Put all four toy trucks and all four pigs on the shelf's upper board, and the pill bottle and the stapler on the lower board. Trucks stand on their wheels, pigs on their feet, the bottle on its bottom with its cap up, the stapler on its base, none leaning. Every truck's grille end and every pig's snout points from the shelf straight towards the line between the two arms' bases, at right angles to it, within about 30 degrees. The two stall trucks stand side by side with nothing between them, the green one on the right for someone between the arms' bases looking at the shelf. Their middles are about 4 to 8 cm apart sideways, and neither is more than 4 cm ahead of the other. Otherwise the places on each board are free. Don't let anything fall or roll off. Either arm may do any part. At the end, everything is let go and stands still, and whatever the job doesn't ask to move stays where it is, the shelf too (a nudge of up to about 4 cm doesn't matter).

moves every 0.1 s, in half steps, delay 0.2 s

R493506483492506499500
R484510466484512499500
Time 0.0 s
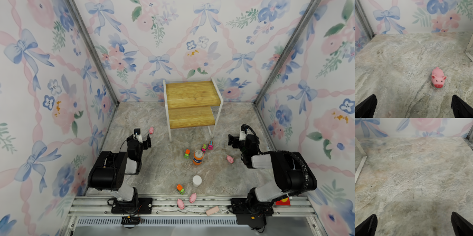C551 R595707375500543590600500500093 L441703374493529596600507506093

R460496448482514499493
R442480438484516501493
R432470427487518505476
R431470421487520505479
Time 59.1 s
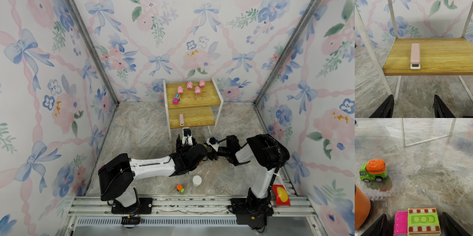C551 R540719357414538534537500593069 L508673355489522597599502511050

R500500500500500500460 L506570464485534486500
R500500500500500500460 L505580452482540481500
R504492489492498499460 L510596443480546479500
R510484478483498497460 L519602439478548478500
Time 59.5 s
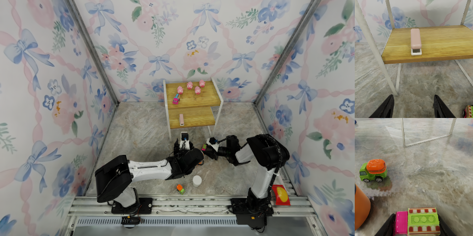C551 R540719357414538534537500593046 L505682351497528596600503502050

R517458481481498497490 L544594451478544478500
R522434488484498499490 L564578462480538477500
R520410498488498500490 L568556481486526480500
R515396505492498499490 L553552490488518488500
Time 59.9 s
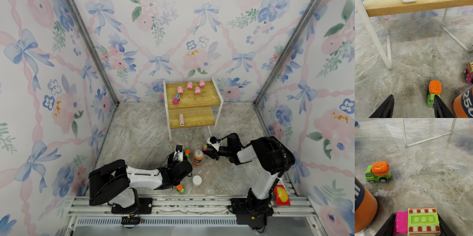C551 R541715356415540533538504592046 L504701341516540590599501483050

R497378496494494499490 L536530495492510491500
R485370484493492497490 L526510499496506491500
R469364475491490498490 L520498500498504488500
R460360471491488498490 L520496500500504490500
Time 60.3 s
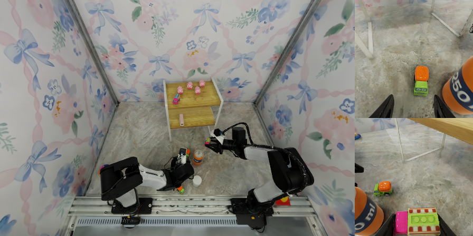C551 R544697358415540535539504592046 L509709339523546586597498476050

R456360473491490496490 L518498501500504490500
R461360479491494494490 L516498501499504492500
R464358480493496493490 L514500501499504494500
R463358478493498493490 L510498500
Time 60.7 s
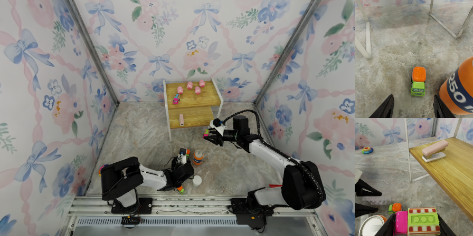C551 R537673357412538530533501595046 L510709339524545586597496475050

R464358482495498495490 L507498503
R463360488495500495490 L502498502
R465378507493502495490 L500498502
R463400521491502496490
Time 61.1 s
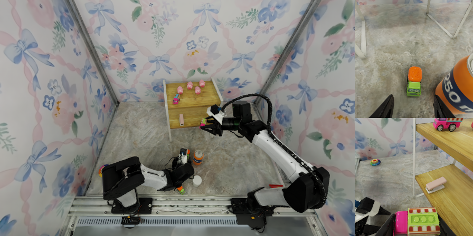C551 R529648357411537528529498596046 L511709339527545585596493473050

R461428542491504496490
R457444555491504496490
R458466569491504498490
R461480576493504497490
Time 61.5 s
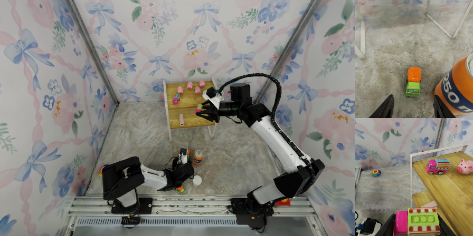C551 R522629363411536527528496596046 L512709339527545585596493473050

R469498573496504499490
R474504568
R482506554500506500490
R486502547502506502490
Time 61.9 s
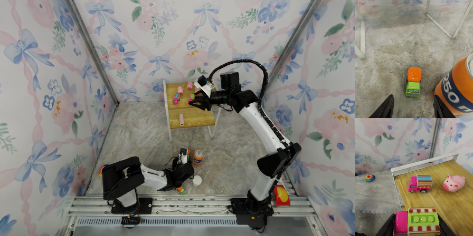C551 R514628376411537527529498596046 L512709339527545585596493473050

R492504532502506502490
R491498528507506503490
R491496520507504505490
R490498514507504505490
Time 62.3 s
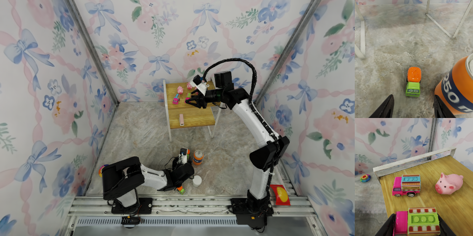C551 R512633383412539527530501595046 L512709339527545585596493473050

R491508508502502502490
R492510501
R494498499
R493498497
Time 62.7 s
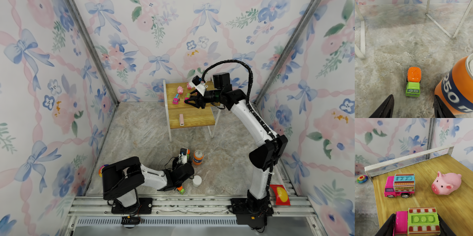C551 R511635385412538529531501595046 L512709339527545585596493473050

R497500492
R497500492
R499498492
R498498490
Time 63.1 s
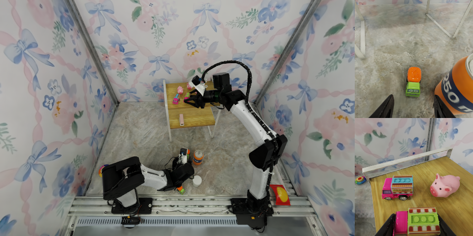C551 R510635386412537529531499595046 L512709339527545585596493473050

R498500490
R499500492
R503500495
R504500499
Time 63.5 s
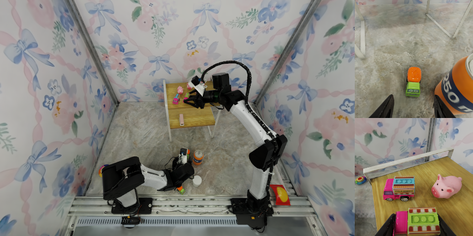C551 R509635386412537529531499595046 L512709339527545585596493473050

R504500499
R504500499
R504500499
R504500499
R504500499
hold
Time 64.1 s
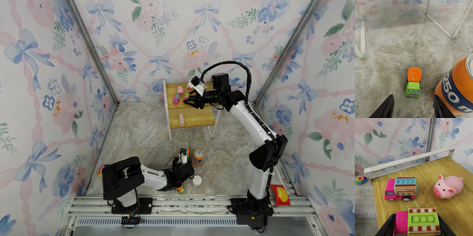C551 R509635385412537529531499595046 L512709339527545585596493473050

hold
hold
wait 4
R500500500498498500520 L512502510501504494500
R500500498498498500520 L526506518502510487500
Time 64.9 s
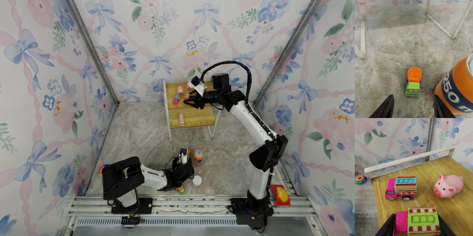C551 R510635385412537529532499595046 L512709339527545585596493473050

R506496491496498499518 L527516524502512489500
R512484488496496501500 L524522528502512491500
R523472483 L521520525503512493500
R531464480496496501500 L518520523503512495500
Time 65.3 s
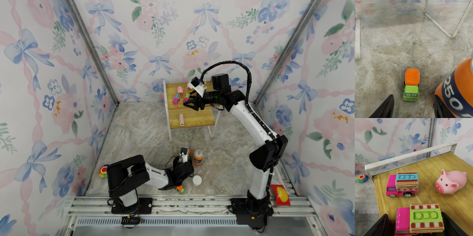C551 R510636384413540528532502595065 L513711341529545585596492472050

R541446478 L516518521501512496500
R544430476506498501500 L514516520501510496500
R556418471513504502500 L513514518501508496500
R565416468516508499500 L513512518504506497500
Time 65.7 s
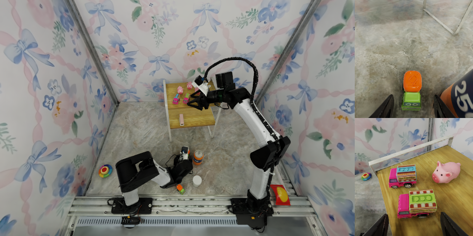C551 R516634383414543527533507594065 L514716345531545584595493469050

R573428468514512499500 L511508514504504497500
R578434473514514499500 L506506513502502498500
R568454483513514502500 L506502509
R555474492508510501500 L505498507
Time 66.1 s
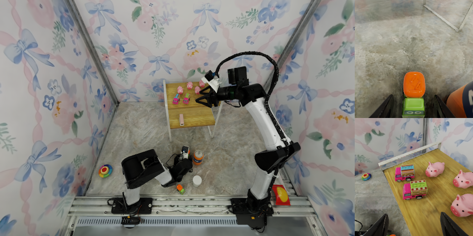C551 R526624379416543533539505592065 L514719347531546583595494468050

R529492503506506499500 L505500503
R510496508506502501500 L505500503
R499496508506498501500 L505500503
R499494508508498501500 L505500503
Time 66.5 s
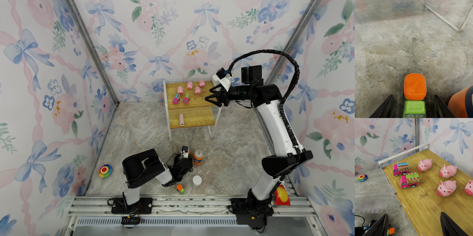C551 R535620376419543539545504589065 L514719347531546583595494468050

R497486507511498502500 L504498501
R497486507511498502500
R497486507511498502500
R497486507511498502500
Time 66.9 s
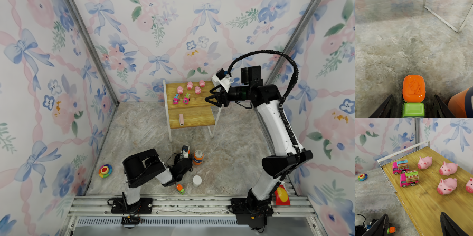C551 R535621376419544539545504589065 L515719348532545583594493468050

R499488504508498501500
R498492502 L498502498
R500496500 L498504498
R500496500 L498504498
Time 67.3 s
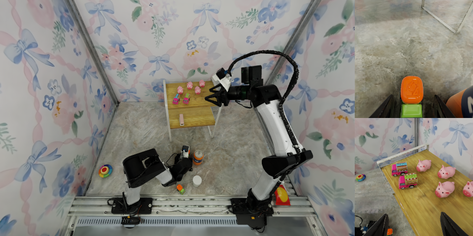C551 R535620377419542540545501589065 L516719348533545583594492467050

R500496500 L498502498
hold
hold
L494502501500500502460
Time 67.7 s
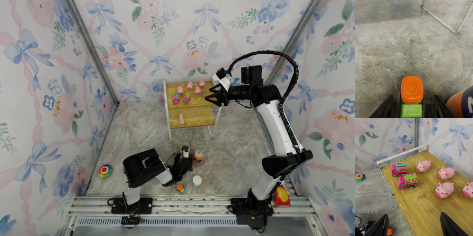C551 R535620377419542540544500590065 L516719348533545583594492467050

L492502501500500502460
L492502501500500502470
L494502499500500502476
L483496487497498507476
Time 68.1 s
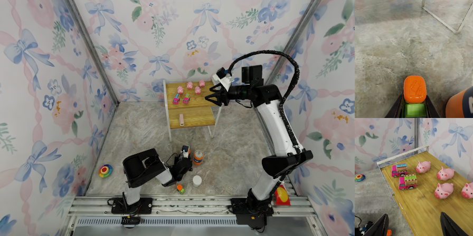C551 R535619377418541541544500590065 L515719348533545583594493467026

L473492474496496511476
L475470462497498507490
L485450460502500498490
L495456470
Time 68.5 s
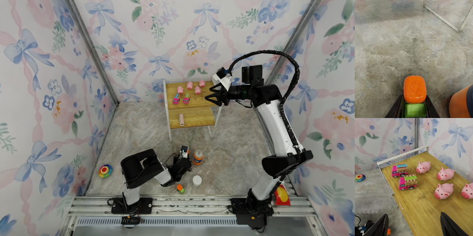C551 R535619377418541540544500590065 L513719347531546583594495467026

L493476485
L491498494
R500504500 L489502494498494502490
L493498495
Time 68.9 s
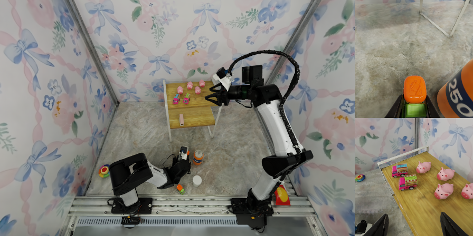C551 R535619377418541540544500590065 L513713343534544583593493465026

L493498495
L495496497
L498492500
L498492500
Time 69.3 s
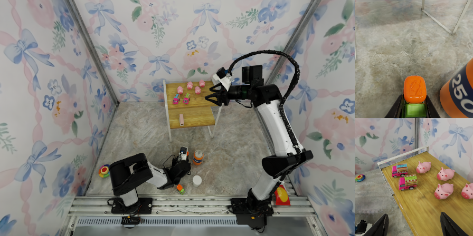C551 R535619377418541540544500590065 L512713342532545583594494467026

L500496500
hold
hold
hold
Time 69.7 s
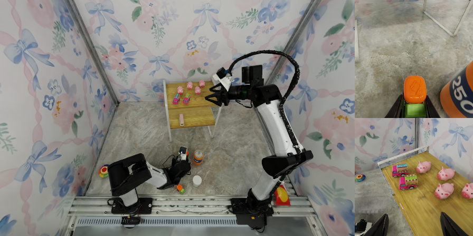C551 R535619377418541540544500590065 L512712342532545584595493468026

R506506487499508496500
R511508472499514492500
R517518438498522488500 L482492501497498507490
R521510407500526488500 L462484503497496515490
R524516378500528488492 L454446513499492514490
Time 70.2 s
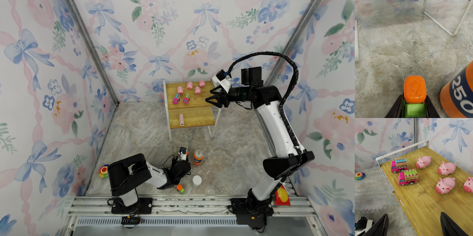C551 R536623375421545541547502588065 L512712342531545584595493468026

R529520373500530490492 L451420521503490516490
R534542378498532490494 L471392530505488515490
R536558388496534491500 L498370535508490513490
R538570397497534492500 L522362532508494513490
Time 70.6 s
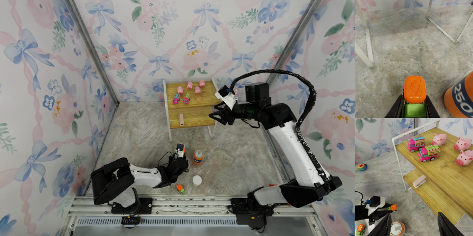C551 R539628353428552545554502584058 L507702343528544585596495471026

R541572403497536494500 L530366529506494513490
R540572409500534498500 L533372524505496513490
R537572416500532500500 L537370524505496513490
R522576433501530504500 L540374519503498514490
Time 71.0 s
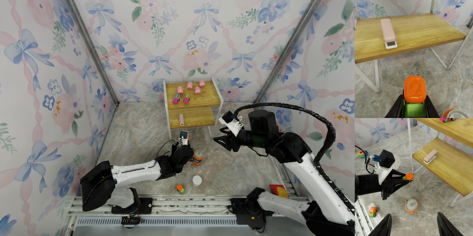C551 R543640330435559548561502580057 L512677349525538589597495475025

R511576447501528508500 L544380518503498514490
R486574466502526512500 L544386520503498514490
R465568478505526515500 L545388524502500512490
R436560481508526521500 L545400532502500510490
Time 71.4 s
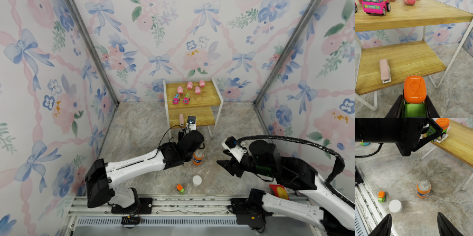C551 R545654311437561548562502579057 L520652353525533591597494476025

R415554479511526524500 L546408538501502508490
R399554472513526528500 L541430559499498508490
R390556465514526532500 L540444576498498509490
R393558459515526536500 L535474593497496507490
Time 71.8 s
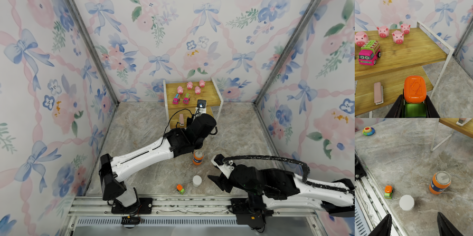C551 R535670302437561547561501580057 L529632358525529592597493476025

R396556456514526540500 L537496599495496507490
R412558465512526541500 L539516588497500505490
R426564473509526537500 L542522582496500503490
R450558491508526533500 L535526567498502500490
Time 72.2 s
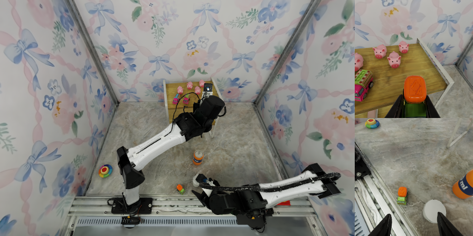C551 R519688291437558552562497579057 L535624372520528594598492481025

R467554500507524529500 L531518557
R490544510506520521500 L522520545
R503540516506518513500 L519516539504504497490
R505518515506514511500 L514516532
